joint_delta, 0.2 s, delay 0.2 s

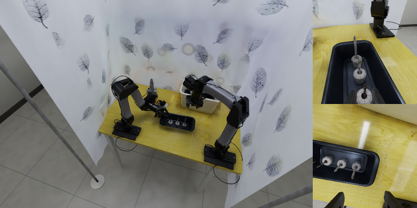R joints 56 90 91 -82 7 40, 184 -90 205, 17 5 -98, 26 -97 0, 57. L joints -33 87 16 39 62 29, 147 61 90, -16 -95 -26, -99 17 1, 24. Camera -570 -74 998, 65 21 -73, 31 -95 0

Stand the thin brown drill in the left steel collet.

R500500500500500500501 L553376546222556589501
